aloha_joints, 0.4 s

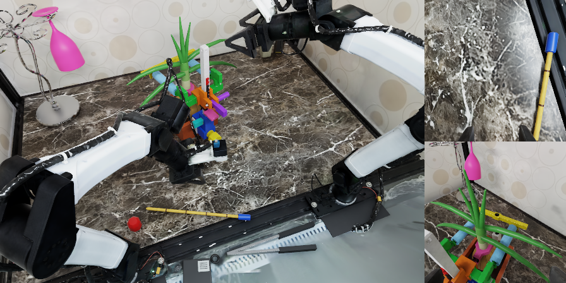R joints 18 73 74 -23 -26 -11, 353 -114 348, 66 67 -34, 72 -70 0, 94. L joints -47 74 49 -44 23 57, 144 63 108, -7 -50 -87, -96 26 -7, 40. Camera -237 166 730, 59 -21 -78, -34 -94 0
[-0.817, 1.297, 0.853, -0.775, 0.408, 0.991, 0.42, 0.311, 1.274, 1.288, -0.406, -0.451, -0.190, 1.00]

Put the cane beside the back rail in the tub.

[-1.115, 1.388, 0.917, -0.804, 0.222, 0.781, 0.42, 0.311, 1.274, 1.289, -0.406, -0.451, -0.190, 1.00]
